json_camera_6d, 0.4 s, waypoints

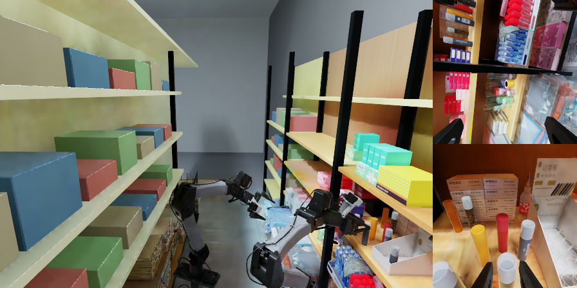R 563 309 889, 98 19 -9, -13 21 -97, 31. L 252 324 1141, 86 48 -18, -48 88 5, 92. Camera 574, 0 -98 -21
{"right": {"position": [0.563, 0.309, 0.889], "rotation": [0.162, -0.961, -0.226, -0.126, 0.207, -0.970], "gripper": 0.031}, "left": {"position": [0.252, 0.324, 1.141], "rotation": [-0.183, -0.045, -0.982, -0.475, 0.878, 0.048], "gripper": 0.092}}

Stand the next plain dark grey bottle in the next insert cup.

{"right": {"position": [0.562, 0.309, 0.887], "rotation": [0.160, -0.961, -0.226, -0.132, 0.206, -0.970], "gripper": 0.000}, "left": {"position": [0.253, 0.324, 1.141], "rotation": [-0.183, -0.045, -0.982, -0.475, 0.878, 0.048], "gripper": 0.092}}
